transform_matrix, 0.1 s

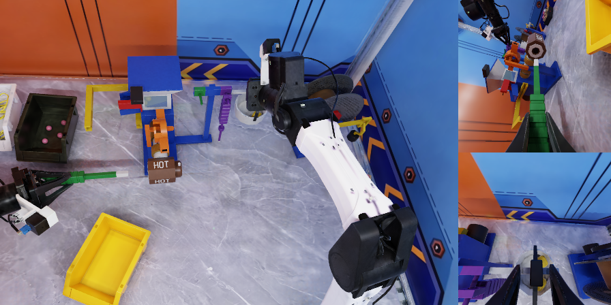R 536 -202 244, 80 6 -59, 8 -100 0, 37. L 359 234 123, 42 -90 -13, -36 -3 -93, 20. Camera 6 2 847, 50 -16 -85, -9 -99 14
right matrix: 0.590 0.078 0.804 0.536 0.049 -0.997 0.061 -0.202 0.806 0.003 -0.592 0.244; gripper: 0.037
left matrix: -0.836 -0.355 0.419 0.359 -0.439 -0.025 -0.898 0.234 0.329 -0.935 -0.135 0.123; gripper: 0.020

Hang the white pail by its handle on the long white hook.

right matrix: 0.568 0.077 0.820 0.540 0.044 -0.997 0.063 -0.202 0.822 0.000 -0.569 0.250; gripper: 0.038
left gripper: 0.007
